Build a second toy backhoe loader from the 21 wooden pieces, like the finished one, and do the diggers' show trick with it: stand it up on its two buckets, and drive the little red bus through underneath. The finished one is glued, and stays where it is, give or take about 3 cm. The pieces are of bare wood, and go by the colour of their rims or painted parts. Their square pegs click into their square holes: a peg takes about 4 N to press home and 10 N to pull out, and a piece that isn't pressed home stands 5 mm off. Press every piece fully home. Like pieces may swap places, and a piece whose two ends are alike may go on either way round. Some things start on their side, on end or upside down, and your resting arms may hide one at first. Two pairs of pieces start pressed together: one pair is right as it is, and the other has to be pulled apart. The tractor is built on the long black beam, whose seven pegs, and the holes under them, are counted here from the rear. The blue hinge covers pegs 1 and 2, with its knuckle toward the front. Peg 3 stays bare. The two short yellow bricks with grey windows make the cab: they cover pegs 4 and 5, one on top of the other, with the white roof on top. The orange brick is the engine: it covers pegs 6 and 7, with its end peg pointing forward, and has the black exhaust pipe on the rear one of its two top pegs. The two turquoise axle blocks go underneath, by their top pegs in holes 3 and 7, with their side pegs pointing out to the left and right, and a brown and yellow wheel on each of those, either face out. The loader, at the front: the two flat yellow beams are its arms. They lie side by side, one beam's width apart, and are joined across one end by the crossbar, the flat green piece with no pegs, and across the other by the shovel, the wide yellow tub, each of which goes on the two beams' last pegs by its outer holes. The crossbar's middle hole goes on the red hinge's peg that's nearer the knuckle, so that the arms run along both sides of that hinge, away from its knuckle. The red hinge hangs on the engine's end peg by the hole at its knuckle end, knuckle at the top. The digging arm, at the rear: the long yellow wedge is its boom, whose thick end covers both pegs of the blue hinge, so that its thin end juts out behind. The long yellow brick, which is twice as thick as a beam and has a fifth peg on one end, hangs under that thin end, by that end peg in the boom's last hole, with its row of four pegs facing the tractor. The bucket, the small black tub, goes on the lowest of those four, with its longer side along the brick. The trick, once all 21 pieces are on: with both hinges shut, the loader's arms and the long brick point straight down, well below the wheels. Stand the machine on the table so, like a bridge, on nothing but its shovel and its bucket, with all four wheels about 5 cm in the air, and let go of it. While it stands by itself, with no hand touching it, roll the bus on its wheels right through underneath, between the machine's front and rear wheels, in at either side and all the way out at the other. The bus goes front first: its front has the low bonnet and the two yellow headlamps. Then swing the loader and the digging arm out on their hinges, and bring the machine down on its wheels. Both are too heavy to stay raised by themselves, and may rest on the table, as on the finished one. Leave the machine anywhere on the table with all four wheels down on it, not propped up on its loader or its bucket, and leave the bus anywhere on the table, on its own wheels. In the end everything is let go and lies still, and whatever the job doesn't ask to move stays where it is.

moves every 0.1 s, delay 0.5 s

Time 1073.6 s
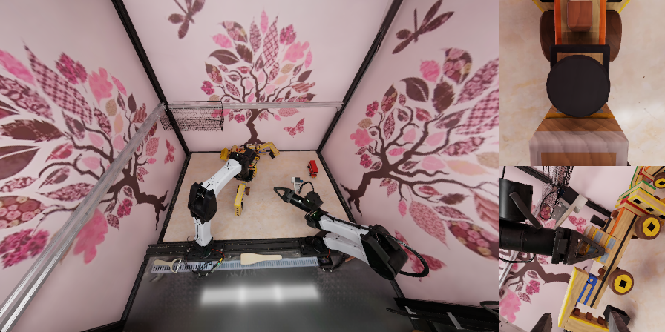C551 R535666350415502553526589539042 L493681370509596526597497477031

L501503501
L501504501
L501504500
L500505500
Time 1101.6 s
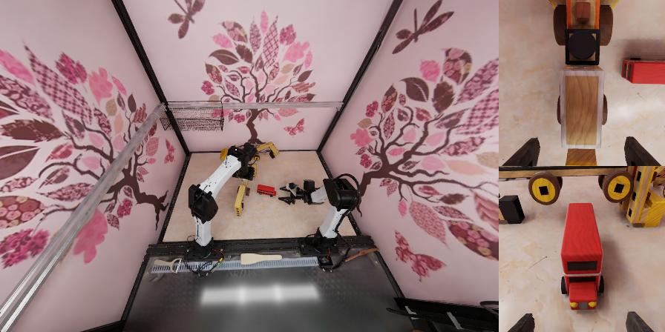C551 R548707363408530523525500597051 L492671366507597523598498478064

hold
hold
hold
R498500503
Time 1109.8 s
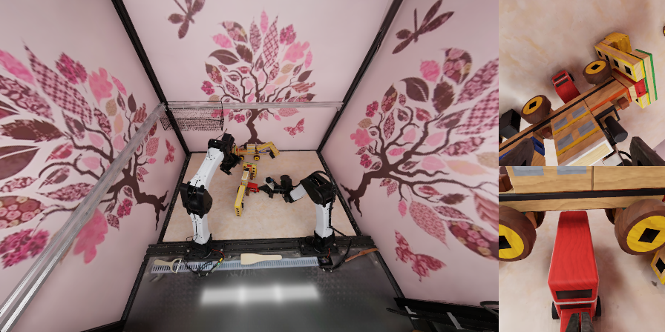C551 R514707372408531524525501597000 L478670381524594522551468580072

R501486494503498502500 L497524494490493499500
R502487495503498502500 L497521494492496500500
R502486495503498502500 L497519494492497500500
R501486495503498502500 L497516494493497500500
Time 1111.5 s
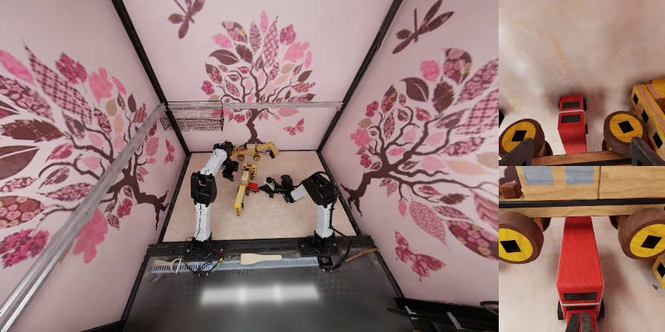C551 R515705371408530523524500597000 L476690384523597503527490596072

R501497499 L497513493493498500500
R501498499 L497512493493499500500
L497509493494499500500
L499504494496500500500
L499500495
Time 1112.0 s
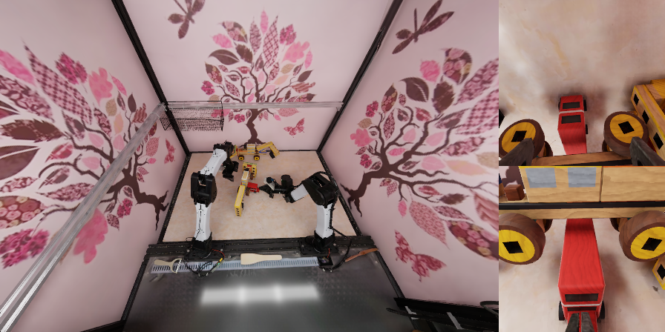C551 R515704371407530523523499597000 L476690384523597503526491596072

L500500495
L500500496
L500500496
L500500496
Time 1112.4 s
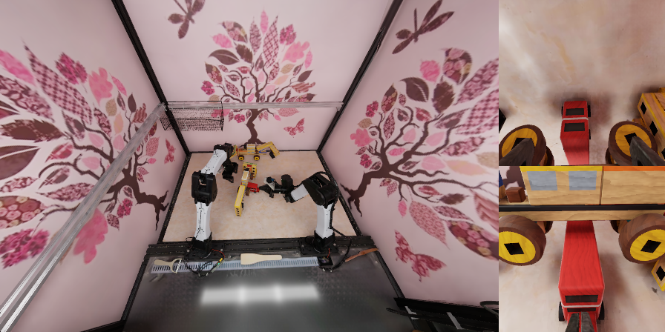C551 R515704371407530523523499597000 L475693383523597499525495597072

L500500496
L500500496
L500500496
L500500497
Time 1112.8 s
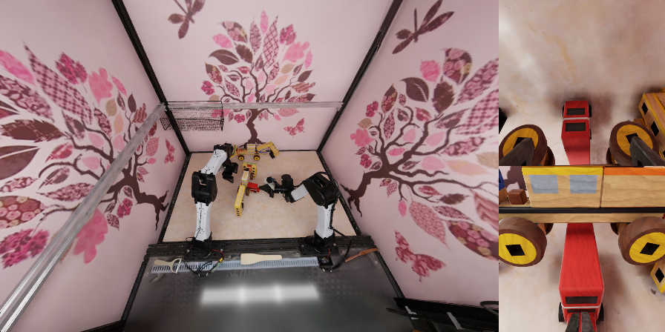C551 R515703371407529522523498597000 L475693383523597499525495597072

L500500498
hold
hold
hold
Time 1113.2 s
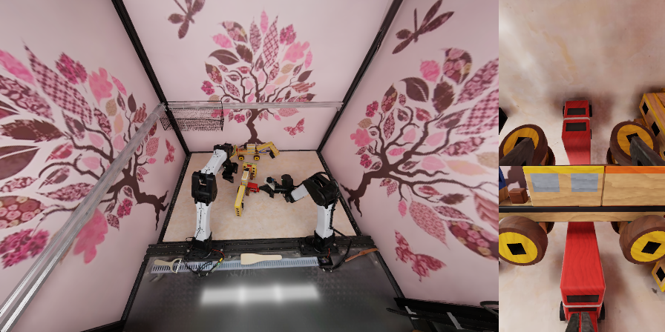C551 R515704371407530522523499597000 L475693383523597498525496597072

hold
R503493499500500500540
R506486497500500500540
R512478496498500494540
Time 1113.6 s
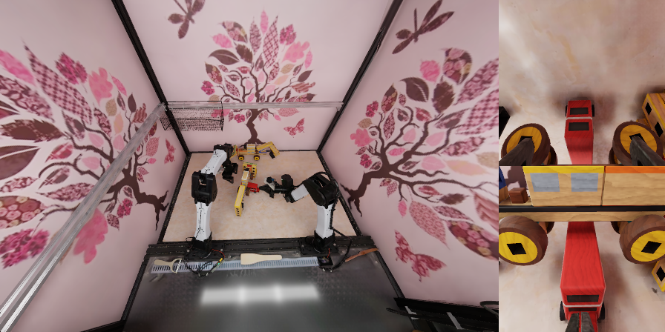C551 R515704371407530522523499597000 L475693382523597497525497597072

R516475496497499489533
R513490496494499481526
R508508498492498475511
R501527498490499478500
R498537497491500483500
R497532494493500489500
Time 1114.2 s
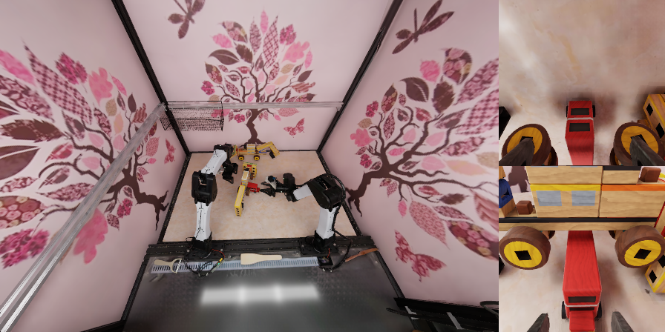C551 R517698370408531523523498597054 L475693382523597497525497597072

R495523498495500493500
R497514502497500495500
R496510503499500497500
R495508504
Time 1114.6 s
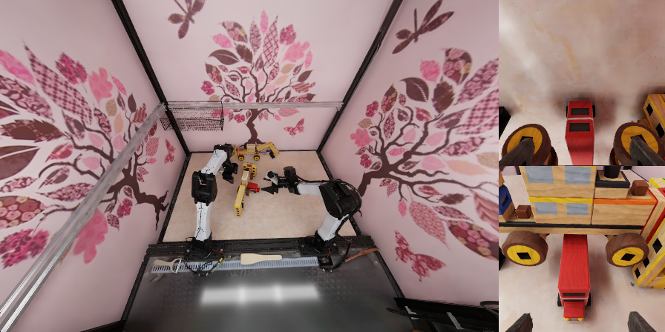C551 R520696371415548521522497598072 L475693382523597497525497597072

R495508504
R495508504
R495508504
R495508504
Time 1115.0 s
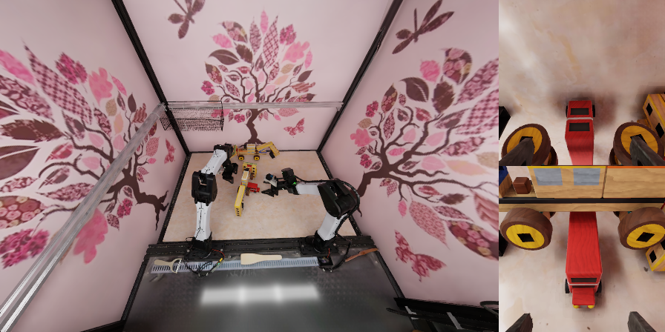C551 R520699369417552519521499598072 L475693382523597497525497597072

R495508504
R495508504
R496506503
R497502502
R498499502
R499499501
R499499501
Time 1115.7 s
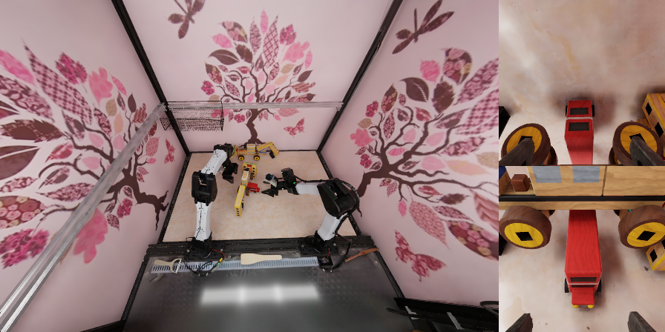C551 R519700370417553518521499598072 L475693382523597497525497597072

hold
hold
hold
hold
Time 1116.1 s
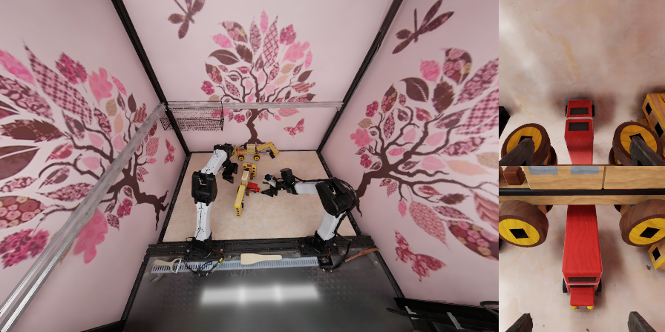C551 R519702370418554519521499598072 L475693382523597497525497597072

hold
R493501502
R487503503
R478506505
R472507508
R471507510
R473507511
R480505510500503501500
R486503510500503501500
R491501508501503501500
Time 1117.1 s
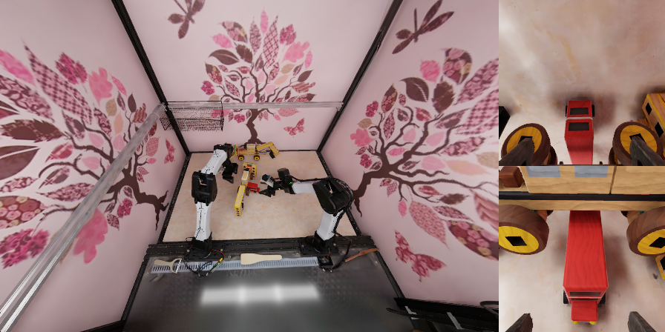C551 R513704370418555516519499598072 L475693382523597497525497597072

R493500507501503502500
R495499505
R497498504
R498497504
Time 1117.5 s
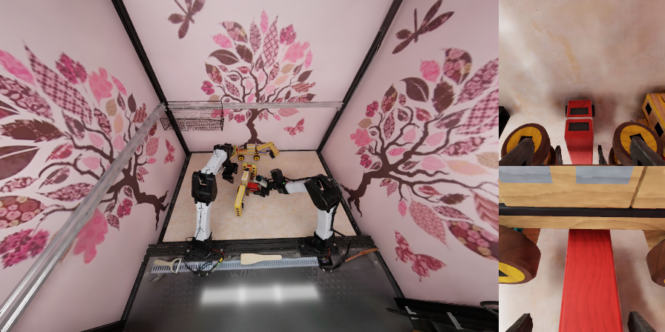C551 R505707372418555516519499598072 L475693382523597497525497597072

R498496504
R499497503
R499497503
R499497503
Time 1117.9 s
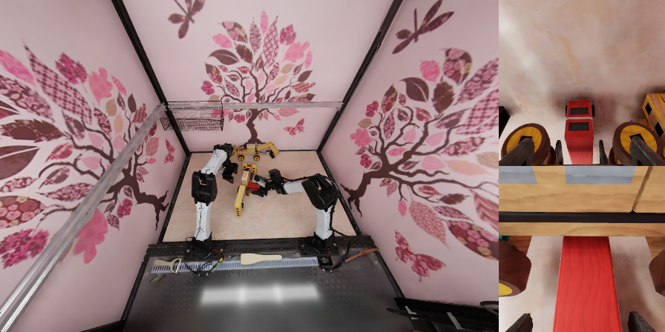C551 R503708373418555517520499598072 L475693382523597497525497597072

R499497503
R499497503
R499497503
R499497503
R499498502
R499499502
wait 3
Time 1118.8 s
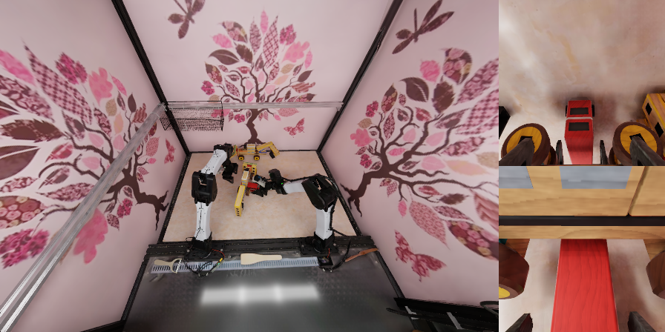C551 R503708373418555518521499598072 L475693382523597497525497597072

hold
hold
R500500500500500500460
R500500500500500500460
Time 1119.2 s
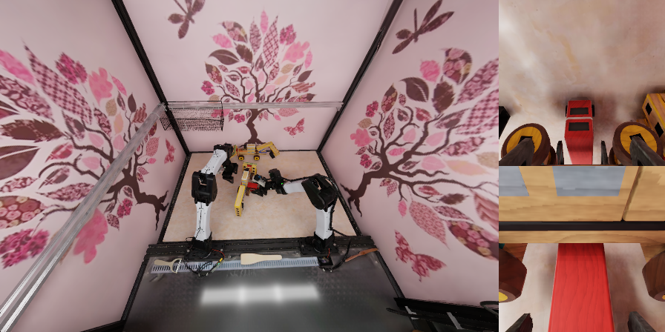C551 R503707374418554519521499598072 L475693382523597497525497597072

R500500500500500500460
R500500500500499500464
R500500500500499500465
R500500500500499500465
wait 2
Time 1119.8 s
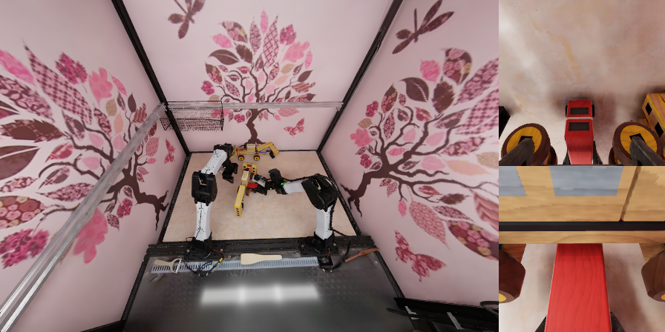C551 R503707374418554519522499598036 L475693382523597497525497597072

hold
hold
hold
hold
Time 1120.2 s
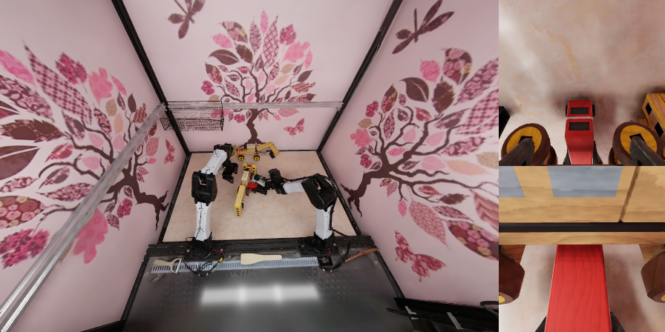C551 R503707374418554519521499598036 L475693382523597497525497597072

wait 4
R500500498
R500500498
hold
R506500499
R512501500499501500490
R519502498
R526503497
R531504496
R535504495500503499490
R535504495500503498490
R535505495500504497490
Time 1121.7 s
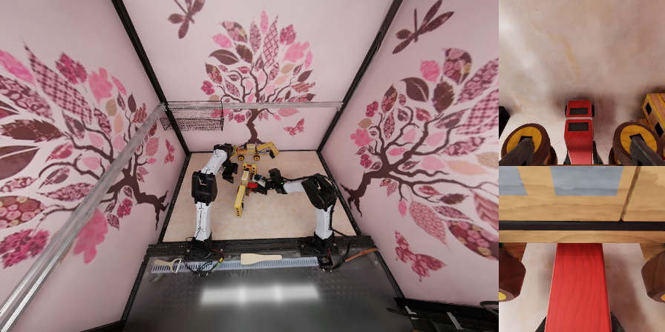C551 R503707374417553518520499598036 L475693382523597497525497597072

R534505495500504497490
R535505493499503497490
R535505492499503497490
R535505491499503497490
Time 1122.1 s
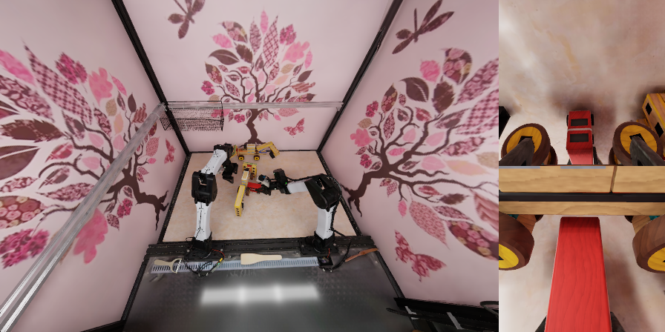C551 R511707373416551516519500598036 L475693382523597497525497597072

R531504491499503497490
R527504491499502497490
R522504492499502497490
R518504492499502497490
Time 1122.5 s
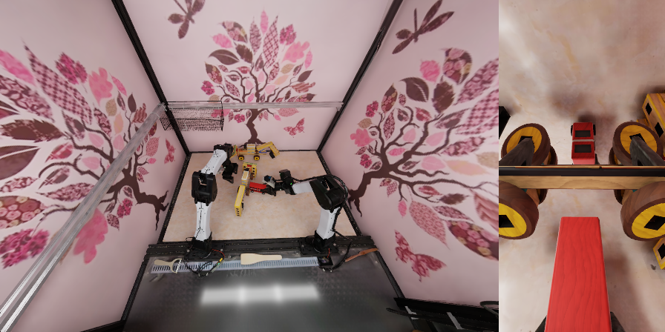C551 R520707372416551517519499598036 L475693382523597497525497597072

R514504493499502497490
R510504494499502498490
R508504494499502498490
R507504494499502498490
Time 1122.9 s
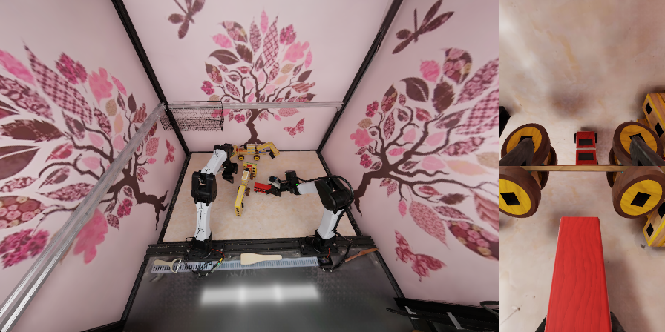C551 R526707371416551518520499598036 L475693382523597497525497597072

R507504494499502498490
R507504494499502498490
R507504494499502498490
R506504495498502498490
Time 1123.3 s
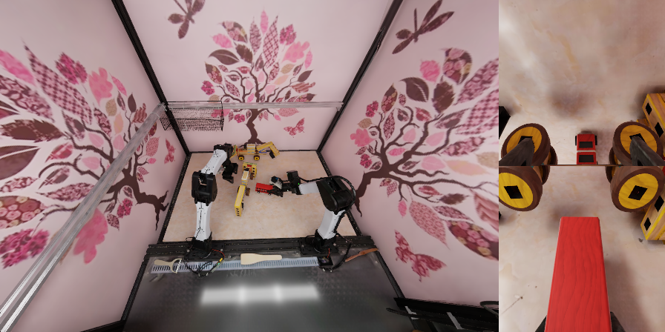C551 R529707370416552518520499598036 L475693382523597497525497597072

R502504496
R501504497
R501504497
R501504497
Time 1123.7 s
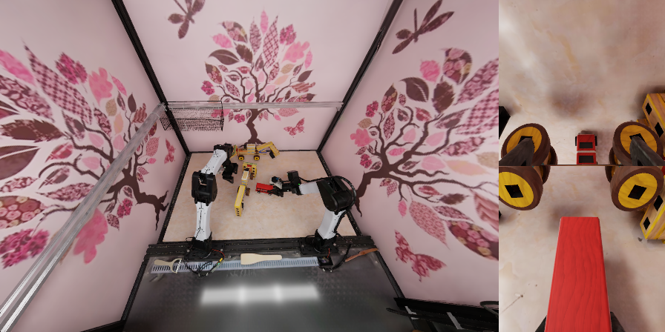C551 R529707370416552518521498598036 L475693382523597497525497597072

R501504497
R501504497
R501504497
R501503498
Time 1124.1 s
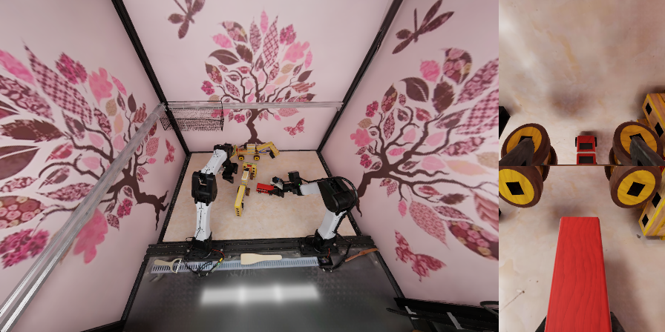C551 R530707370417552519521498598036 L475693382523597497525497597072

R501503498
R501503498
R500503498
R500503498
R500503498
R501503498
R501503498498500499534 L502494499503503499500
R501503498498500499534 L505487499506506499500
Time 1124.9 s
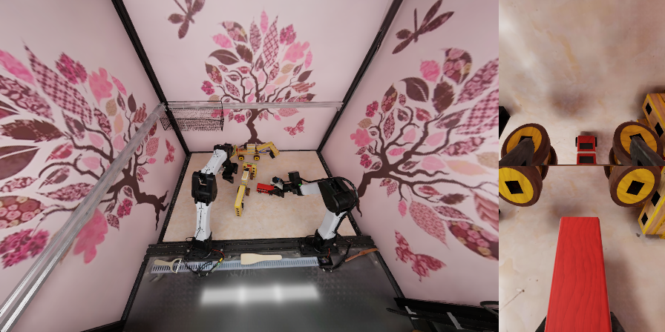C551 R530707370417553520522498598036 L475693382523597497525497597072

R501503499499500500530 L509474499513513497500
R499498503 L510460500519518496500
R503488504503500501500 L516444500526526495500
R508479504504499501500 L520435501530533494500
R515467502504499501500 L524437501531539496500
R521458502505499502500 L526441503532542497500
R528455500505499503500 L527445502533546500500
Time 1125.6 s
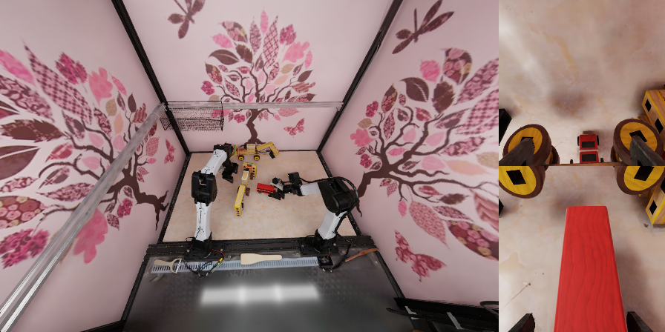C551 R531709368418555517522502597069 L476690382524597501533491594072

R532456497505499503500 L528447500533548501500
R541454492504503503500 L529450500534550503500
R547451486504506503500 L530452500535552504500
R547448479504508504500 L530460497536553506500
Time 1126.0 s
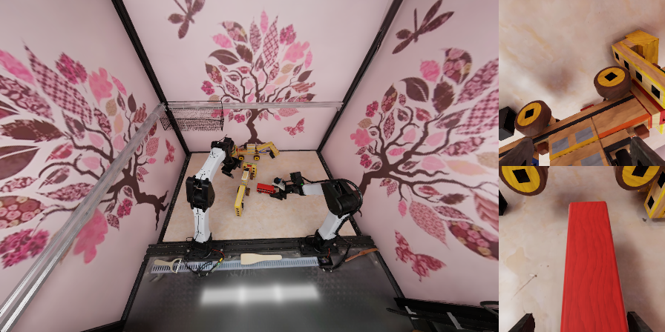C551 R536705367420557518524503597069 L481674382531594516560467573072

R544450473502508504500 L531464496537553507500
R531469473500505504500 L532472495536555508500
R522487477499503504500 L533478497536556509500
R510501486499499504500 L534489497531557511500
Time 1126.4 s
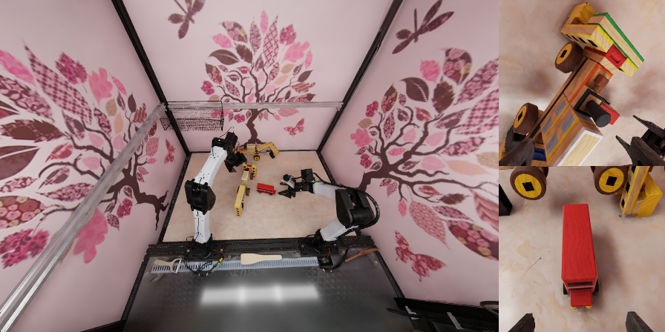C551 R551694366422557526532500595069 L489663382539589524585455528072

R504508493500498504500 L534497497528557513500
R499503498502497504500 L534508497526556513500
R498498502503497504500 L532521496524555513500
R498494505504498504500 L529533494520554513500
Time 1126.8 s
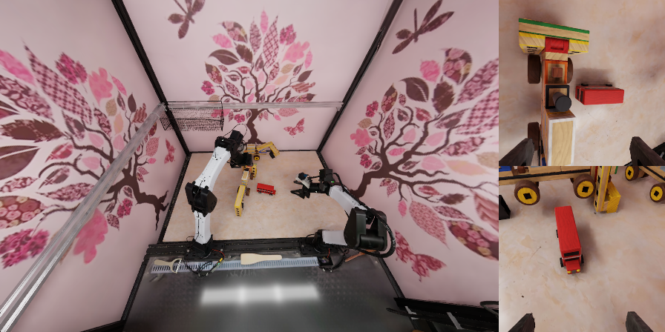C551 R565683359426556536543498590069 L497659379545586524588463470072

R498493505504498504500 L528539496518553513500
R498493505504498504500 L528547498514551513500
R498493505504498504500 L527553498511549513500
R498493505504498504500 L523555498507544512500
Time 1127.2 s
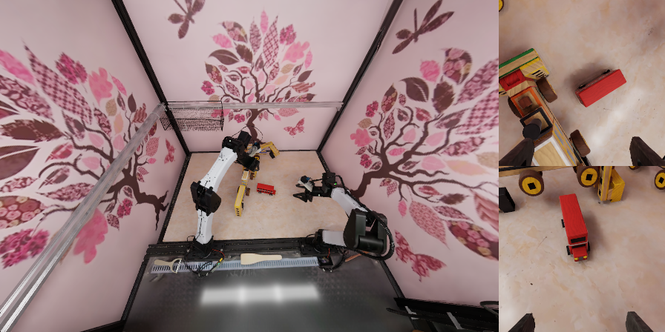C551 R566686356426558534543501590069 L506661376546587517560484422072

R498494505503498504500 L519552498504539511500
R498494505503498504500 L514541499504530508500
R498494505503499504500 L510533499503522505500
R498493505503499504500 L506523499504513502500
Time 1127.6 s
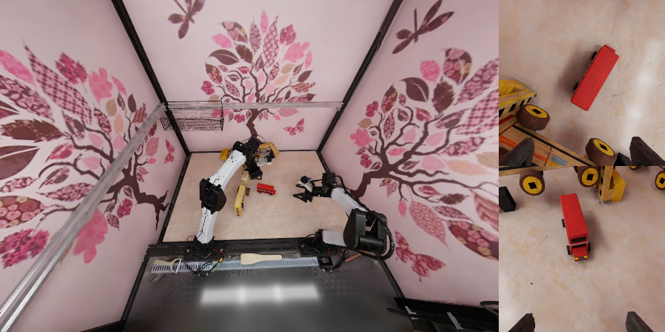C551 R566686356426557534542501591069 L514676373539592502515496401072

R498493505503499504500 L506518501504508501500
R498493506504499504500 L505514502504504500500
R498492506504499504500 L506504504505503499500
R498492506504499504500 L505501504504502499500
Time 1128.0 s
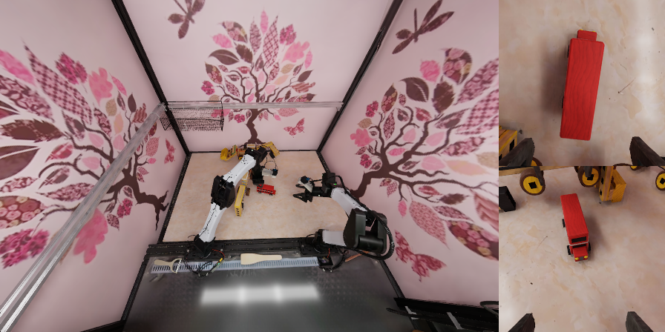C551 R566686356426557534542501591069 L519692372528595489483494402072

R498492506504499504500 L504498504504502499500
R498492506504499504500 L504498503504501499500
R498492505503499504500 L504498503503501499500
R498492505503499504500 L504498503503501499500
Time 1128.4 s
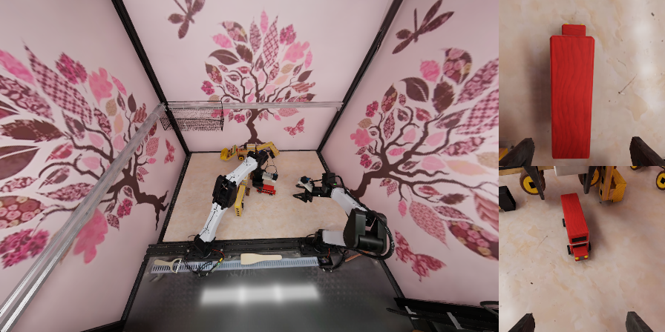C551 R566687356426557534542501591069 L519697371526596488478493403072

R498492505503499504500 L504498503503501499500
R498492505503499504500 L504498503503501499500
R498492505503499504500 L504498503503501499500
R498492505503499504500 L504498503503501499500
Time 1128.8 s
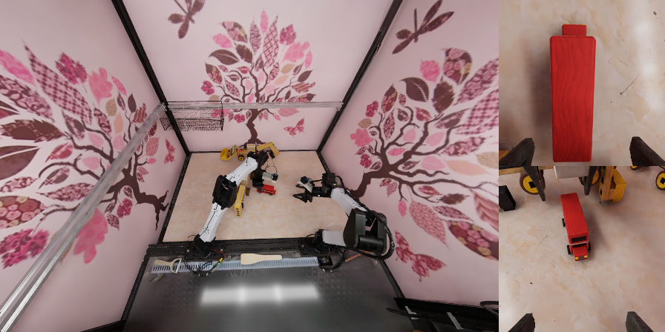C551 R566687356426557534542500591069 L519697372526596488477494403072

R499492505503499504500 L504498503503501499500
R499494505503499503500 L504498503503501499500
R500496504 L503498502
R500496504 L502498501
R500497503
R500497503
R500498503
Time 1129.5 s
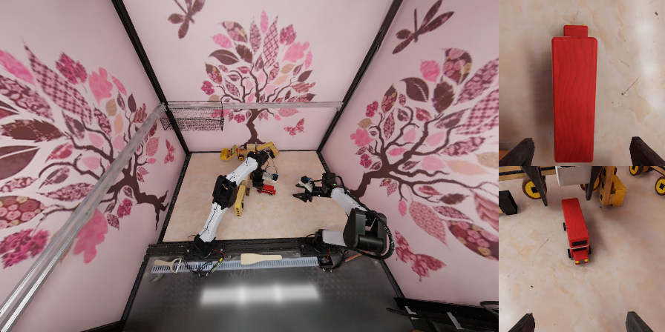C551 R566686357424555535542500591069 L520697372526596489477495403072

R501498503
R500498503
R500498503
R500498503
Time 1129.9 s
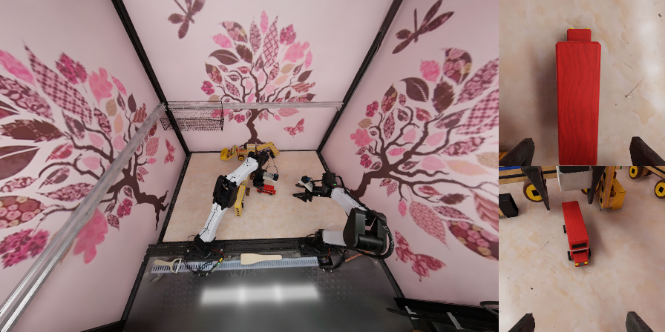C551 R566685357423554535541500591069 L520697372527596490476497403072

R500498503
R500498503 L499498500
R500498503 L500497500
R500498503 L500497500
R500497502 L500497500
R500497502 L500497500
R500497502 L500497500
R500497502 L503501500
